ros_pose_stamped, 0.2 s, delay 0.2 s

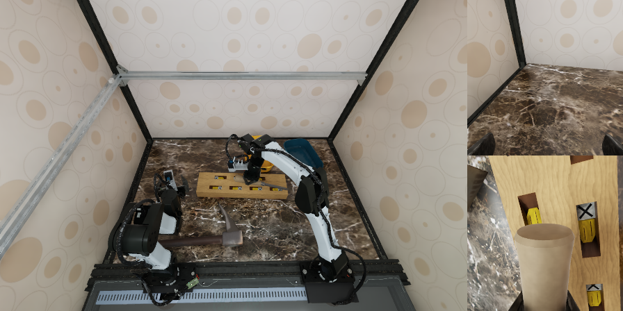R 360 -14 118, -6 18 -98, 97 -23 -10, 32. L 362 341 130, 95 28 -14, 28 -96 -6, 93. Camera -127 72 886, 64 -2 -77, -2 -100 1
right_pose: {position: {x: 0.3599, y: -0.0141, z: 0.1180}, orientation: {x: -0.785, y: -0.613, z: -0.033, w: 0.089}}
right_gripper: {position: 0.0320}
left_pose: {position: {x: 0.3621, y: 0.3414, z: 0.1305}, orientation: {x: -0.749, y: -0.087, z: -0.646, w: 0.114}}
left_gripper: {position: 0.0928}

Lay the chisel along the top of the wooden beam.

right_pose: {position: {x: 0.3671, y: -0.0112, z: 0.1198}, orientation: {x: -0.767, y: -0.634, z: -0.017, w: 0.098}}
right_gripper: {position: 0.0000}
left_pose: {position: {x: 0.3622, y: 0.3414, z: 0.1306}, orientation: {x: -0.749, y: -0.087, z: -0.647, w: 0.114}}
